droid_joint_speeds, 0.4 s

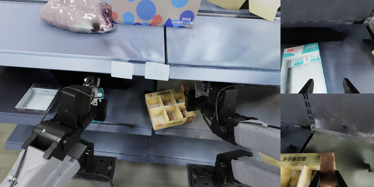R joints 17 56 11 20 -1 -1, 291 -135 100, 86 28 -44, 31 -95 0, 23. L joints -16 10 15 -39 -11 -7, 201 211 113, 83 -4 -55, -5 -100 0, 49. Camera -125 41 574, 64 3 -77, 8 -100 2

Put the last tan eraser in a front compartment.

[0.77, -0.16, 0.08, -0.45, 0.56, 0.41, 0.81, 0.00, 0.00, 0.00, 0.00, 0.00, 0.00, 0.46]
